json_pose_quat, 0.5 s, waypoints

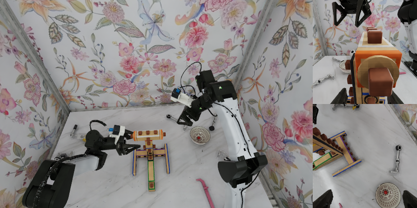R 407 -163 306, 31 47 -83, 86 -51 3, 92. L 339 46 223, 0 -100 5, -100 0 -1, 54. Camera -60 -28 866, 70 -3 -72, -6 -100 -2
{"right": {"position": [0.407, -0.163, 0.306], "rotation": [0.132, -0.828, -0.478, -0.261], "gripper": 0.092}, "left": {"position": [0.339, 0.046, 0.223], "rotation": [0.512, 0.485, -0.489, 0.513], "gripper": 0.054}}

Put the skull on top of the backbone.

{"right": {"position": [0.457, -0.306, 0.211], "rotation": [-0.065, -0.954, -0.270, -0.110], "gripper": 0.093}, "left": {"position": [0.339, 0.047, 0.222], "gripper": 0.053}}
